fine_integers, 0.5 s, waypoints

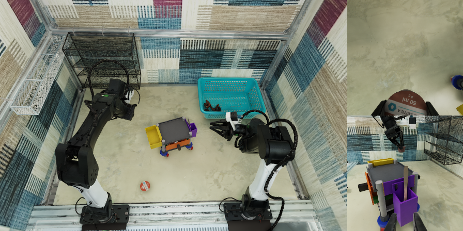R 341 -172 165, 19 98 2, 98 -19 -1, 20. L 398 221 190, 42 -13 -90, -29 -96 1, 42. Camera -168 33 982, 57 -3 -82, -2 -100 1
34096,-17159,16484,-13415,-10901,-13479,1968,39814,22135,18984,29596,-4327,6852,4233

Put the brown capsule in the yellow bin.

34093,-17157,16476,-13416,-10899,-13476,1972,33751,14830,20250,27550,-8780,6781,3828
